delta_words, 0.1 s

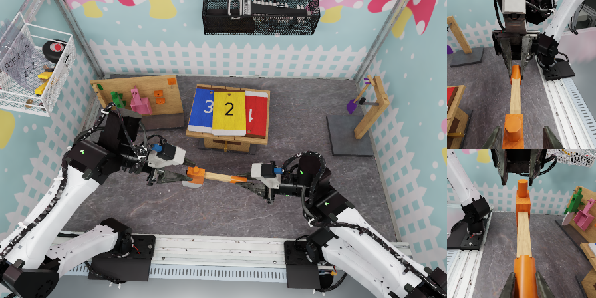R 45 672 277, -98 13 14, 12 -13 98, 18. L -86 616 279, 92 38 -10, -15 10 -98, 37. Camera 922, 0 87 48, 100 0 0

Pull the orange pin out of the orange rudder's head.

R tipaway 0 close 18 L right 8 away 7 tipaway 2 ccw 1 tipright 1 open 1
